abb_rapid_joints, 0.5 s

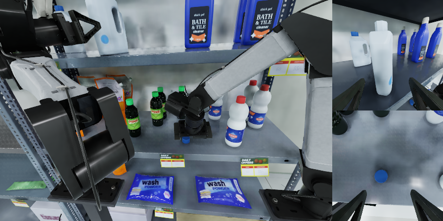R joints 63 104 61 -31 27 54, 234 -17 54, 52 2 -85, 9 -100 3, 91. L joints 57 32 45 37 80 -50, 186 289 463, 88 -46 13, -46 -89 1, 91. Camera -255 11 420, 89 13 -45, 12 -99 -5
T_ROB_R: MoveAbsJ [63.1,103.5,61.5,-31.4,27.1,53.6], vmax, fine, tool0;
T_ROB_R: g_MoveTo 91.2;
T_ROB_L: MoveAbsJ [56.6,31.7,45.3,36.6,80.4,-50.3], vmax, fine, tool0;
T_ROB_L: g_MoveTo 90.9;

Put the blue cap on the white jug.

T_ROB_R: MoveAbsJ [62.0,106.6,66.2,-33.2,23.4,51.5], vmax, fine, tool0;
T_ROB_R: g_MoveTo 92.2;
T_ROB_L: g_MoveTo 92.0;
